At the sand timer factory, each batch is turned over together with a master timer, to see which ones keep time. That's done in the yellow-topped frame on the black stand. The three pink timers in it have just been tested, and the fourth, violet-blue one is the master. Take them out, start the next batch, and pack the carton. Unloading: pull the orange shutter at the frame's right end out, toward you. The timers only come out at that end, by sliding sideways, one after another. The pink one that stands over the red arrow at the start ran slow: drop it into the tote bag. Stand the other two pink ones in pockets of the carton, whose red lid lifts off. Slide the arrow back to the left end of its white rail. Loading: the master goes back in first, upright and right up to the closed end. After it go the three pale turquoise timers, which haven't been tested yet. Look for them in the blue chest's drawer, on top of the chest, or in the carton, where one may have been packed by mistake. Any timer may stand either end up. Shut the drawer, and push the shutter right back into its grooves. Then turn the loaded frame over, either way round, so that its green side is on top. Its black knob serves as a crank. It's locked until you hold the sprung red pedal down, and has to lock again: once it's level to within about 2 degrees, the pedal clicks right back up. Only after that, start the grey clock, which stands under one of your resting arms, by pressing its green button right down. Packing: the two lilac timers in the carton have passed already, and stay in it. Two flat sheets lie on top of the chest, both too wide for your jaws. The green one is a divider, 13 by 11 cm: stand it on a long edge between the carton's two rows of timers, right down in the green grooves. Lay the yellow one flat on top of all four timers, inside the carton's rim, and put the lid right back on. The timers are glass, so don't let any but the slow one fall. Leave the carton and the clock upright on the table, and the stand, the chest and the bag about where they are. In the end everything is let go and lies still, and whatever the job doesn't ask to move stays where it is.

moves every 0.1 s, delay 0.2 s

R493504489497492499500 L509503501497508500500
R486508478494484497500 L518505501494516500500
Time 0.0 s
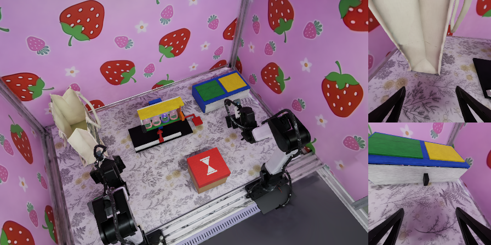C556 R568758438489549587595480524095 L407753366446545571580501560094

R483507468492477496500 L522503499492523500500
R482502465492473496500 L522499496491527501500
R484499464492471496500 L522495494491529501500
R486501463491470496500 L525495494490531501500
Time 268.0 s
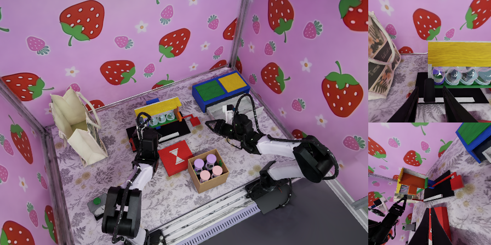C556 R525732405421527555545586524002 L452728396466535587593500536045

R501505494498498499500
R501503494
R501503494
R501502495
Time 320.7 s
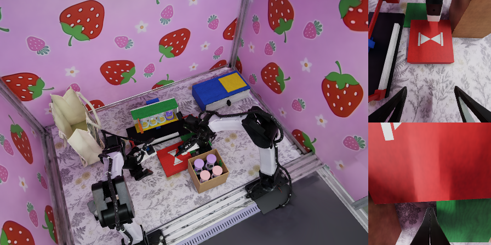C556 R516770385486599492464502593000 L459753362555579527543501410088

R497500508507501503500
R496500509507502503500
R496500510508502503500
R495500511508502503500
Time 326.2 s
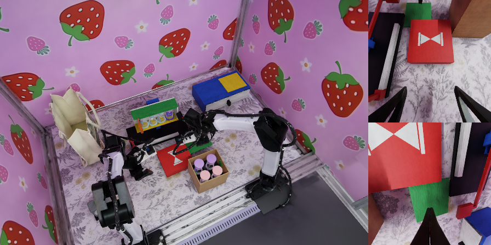C556 R511757396478595520466474590000 L459753362555579527543501410088

R495474510504498503500
R495473511504498503500
R495475509503499504500
R498480506502499503500
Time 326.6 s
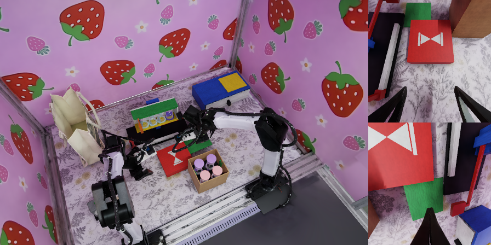C556 R510754399476595522466471589000 L459753362555579527543501410088

R500484503
R499484502
R499484502
R499484502
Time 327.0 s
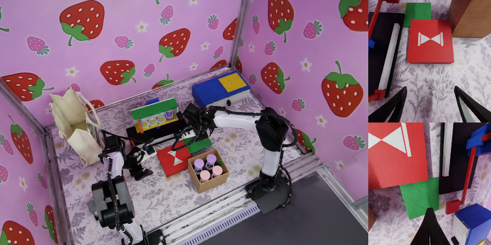C556 R510752401476594524467469589000 L459753362555579527543501410088

R499485501
R499489500
R499494499
hold
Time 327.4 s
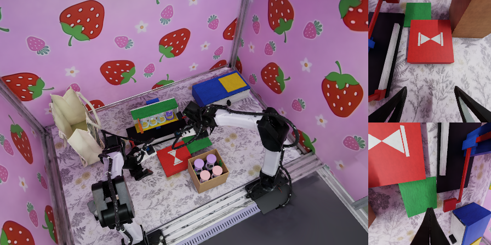C556 R510749401475593525467467588000 L459753362555579527543501410088

hold
hold
hold
R505512493498503496540
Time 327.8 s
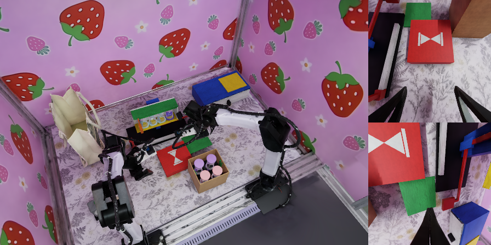C556 R510748401474593525466467588000 L459753362555579527543501410088

R510524487498506491540
R513534479497505488531
R515542475496505486507
R516545475496504485500
R514535484497504488500
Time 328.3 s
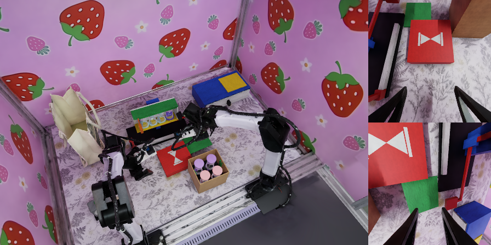C556 R510750398477594524467469589044 L459753362555579527543501410088

R512531489498503491500
R510528492498502492500
R509531491498501492500
R507528492498501493500
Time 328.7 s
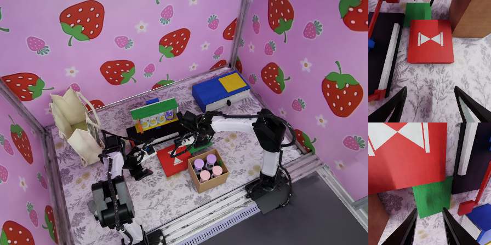C556 R512757394485596522467474591046 L459753362555579527543501410088

R506526493499501494500
R506523495499501496500
R505524496499501496500
R506525495499501495500
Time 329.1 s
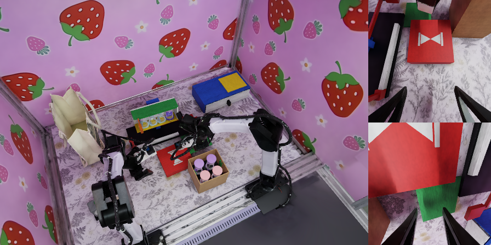C556 R513761393488597520466477591046 L459753362555579527543501410088

R506525496499501495500
R507524495499501495500
R506520495499501496500
R506518496499500496500
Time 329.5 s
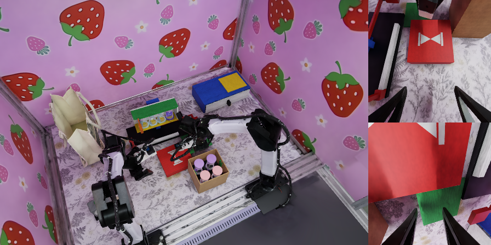C556 R513764393489597520466478591046 L459753362555579527543501410088

R506516496499501496500
R506516496499501496500
R507516496499501495500
R507516496499501495500
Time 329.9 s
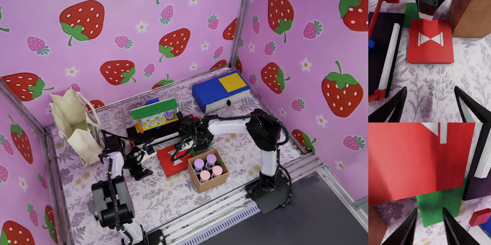C556 R513765393488597520466477591046 L459753362555579527543501410088

R507514496499500496500
R504508496
R501502498
hold
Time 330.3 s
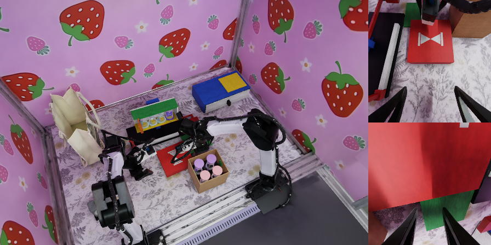C556 R515769392492598518465480592046 L459753362555579527543501410088

hold
hold
hold
hold
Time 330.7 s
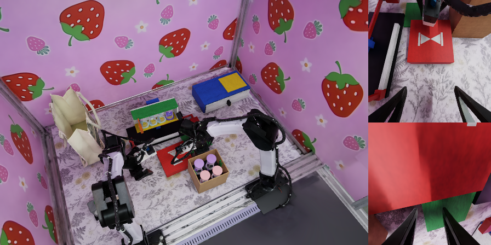C556 R515769391492598519465480592046 L459753362555579527543501410088

R500503501
R499506502
R499506502
R500505502
R499503504
R498503506
R496503508
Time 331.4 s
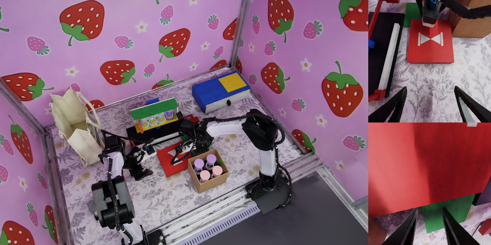C556 R514769392492598519465480591046 L459753362555579527543501410088

R494503510
R492502510501500501500
R492501511503501502500
R492500511504501502500
R490499512505501503500
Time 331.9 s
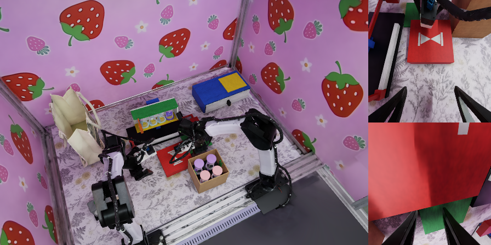C556 R513769392492598519465479591046 L459753362555579527543501410088

R491500511504501503500
R492500510503501503500
R492499510503501503500
R492497510503501503500
